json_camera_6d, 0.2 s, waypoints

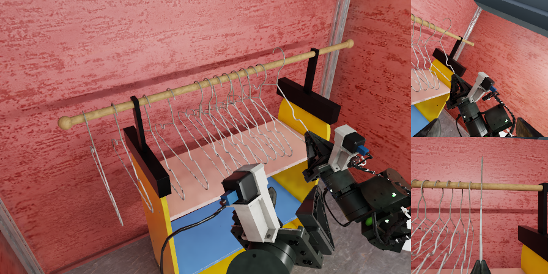R 234 -1 684, -41 -82 41, 90 -29 32, 2. L 125 83 433, 46 -65 61, 71 -15 -69, 70. Camera 952, -3 -82 -57
{"right": {"position": [0.234, -0.001, 0.684], "rotation": [0.142, -0.496, -0.857, 0.903, -0.290, 0.318], "gripper": 0.002}, "left": {"position": [0.125, 0.083, 0.433], "rotation": [-0.542, -0.746, -0.387, 0.705, -0.153, -0.692], "gripper": 0.070}}

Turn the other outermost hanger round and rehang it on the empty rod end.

{"right": {"position": [0.279, 0.005, 0.624], "rotation": [0.113, -0.505, -0.856, 0.897, -0.319, 0.306], "gripper": 0.000}, "left": {"position": [0.125, 0.083, 0.433], "rotation": [-0.542, -0.746, -0.387, 0.705, -0.153, -0.692], "gripper": 0.070}}
